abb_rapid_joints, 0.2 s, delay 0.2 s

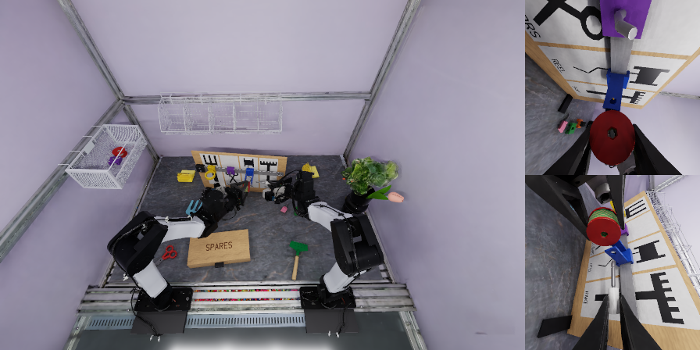R joints 14 93 49 24 -36 -78, 412 -101 176, 60 75 -29, 50 -6 87, 13. L joints -37 99 44 48 0 -94, 392 5 179, 79 -60 -13, 16 -1 99, 48. Camera -120 -66 886, 63 0 -77, -1 -100 -1
T_ROB_R: MoveAbsJ [14.2,92.9,48.5,23.5,-36.1,-77.5], vmax, fine, tool0;
T_ROB_R: g_MoveTo 13.4;
T_ROB_L: MoveAbsJ [-36.8,99.3,44.0,48.2,0.1,-94.4], vmax, fine, tool0;
T_ROB_L: g_MoveTo 47.7;

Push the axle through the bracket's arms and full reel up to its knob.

T_ROB_R: g_MoveTo 5.9;
T_ROB_L: MoveAbsJ [-36.5,100.9,45.7,47.2,1.1,-94.2], vmax, fine, tool0;
T_ROB_L: g_MoveTo 40.8;
